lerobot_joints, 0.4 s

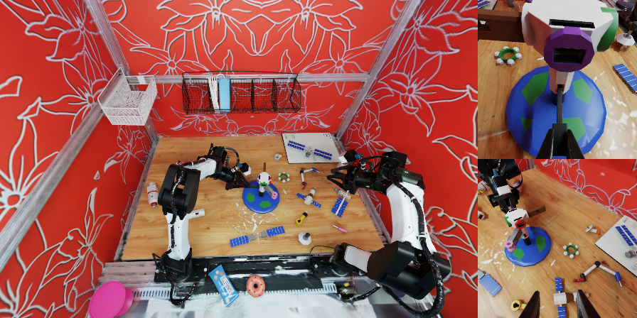R joints -25 66 65 -65 -56 -62, 264 -276 263, 58 65 -50, 75 -66 0, 36. L joints -18 115 76 -37 58 70, 334 42 94, -14 -85 -51, -99 13 5, 13. Camera -148 96 863, 64 -2 -77, -3 -100 1
{"right_j1.pos": -25.1, "right_j2.pos": 65.7, "right_j3.pos": 64.5, "right_j4.pos": -64.8, "right_j5.pos": -55.7, "right_j6.pos": -62.3, "right_grip.pos": 38, "left_j1.pos": -17.8, "left_j2.pos": 115.5, "left_j3.pos": 75.8, "left_j4.pos": -36.5, "left_j5.pos": 57.8, "left_j6.pos": 69.7, "left_grip.pos": 14}

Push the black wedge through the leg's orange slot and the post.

{"right_j1.pos": -25.1, "right_j2.pos": 65.7, "right_j3.pos": 64.5, "right_j4.pos": -64.8, "right_j5.pos": -55.7, "right_j6.pos": -62.3, "right_grip.pos": 39, "left_j1.pos": -18.5, "left_j2.pos": 114.6, "left_j3.pos": 76.1, "left_j4.pos": -36.3, "left_j5.pos": 61.5, "left_j6.pos": 69.1, "left_grip.pos": 0}
